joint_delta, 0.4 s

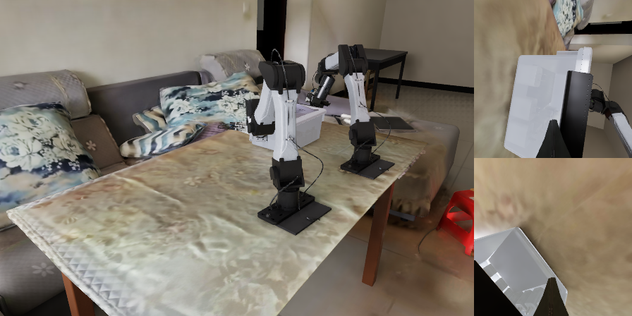R joints -39 124 103 -70 -24 -3, 366 -433 80, 24 32 -92, -54 -74 -40, 0. L joints -29 100 36 43 27 -80, 344 -51 107, 50 -80 -31, 16 -27 95, 0. Camera -533 988 553, 64 -66 -39, -71 -70 0

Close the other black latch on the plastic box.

L504470504461521510500
